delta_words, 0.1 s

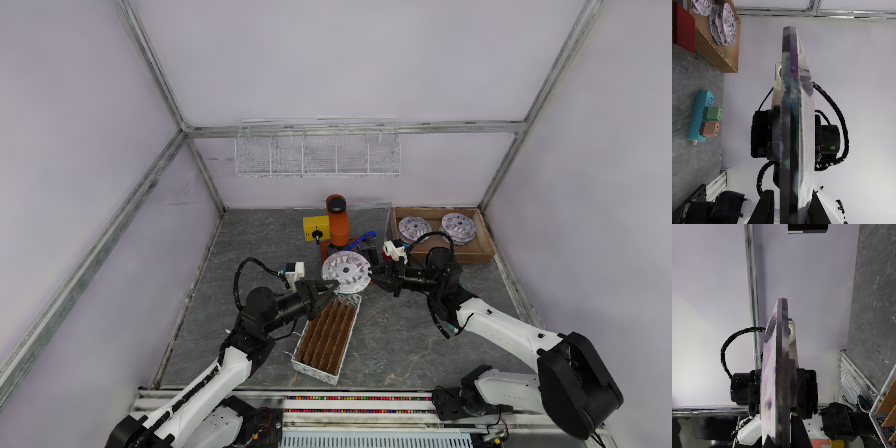R 70 620 374, -99 1 16, 1 100 -2, 6. L -17 619 334, 88 1 48, 0 -100 2, 16. Camera 882, -1 75 66, 100 2 0

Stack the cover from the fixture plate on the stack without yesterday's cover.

R up 1 away 1 tipaway 0 close 6 L right 1 down 2 near 2 tipaway 0 open 26
